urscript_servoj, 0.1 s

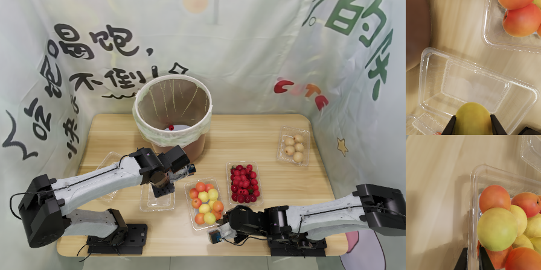R joints 88 63 16 -2 10 -31, 38 -45 37, 19 62 -76, 86 26 44, 13. L joints -53 72 51 -61 -11 17, 156 152 105, 22 1 -98, -92 -34 -21, 33. Camera -152 21 898, 54 0 -84, 1 -100 1
servoj([1.5329, 1.1060, 0.2712, -0.0430, 0.1690, -0.5358]) # right
rq_move(220) # right
servoj([-0.9302, 1.2596, 0.8819, -1.0732, -0.1857, 0.2931]) # left
rq_move(165) # left

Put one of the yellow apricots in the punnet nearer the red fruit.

servoj([1.5325, 1.1089, 0.2738, -0.0550, 0.1687, -0.5399]) # right
rq_move(229) # right
servoj([-0.8403, 1.1633, 0.8125, -0.9748, -0.2238, 0.4250]) # left
rq_move(178) # left
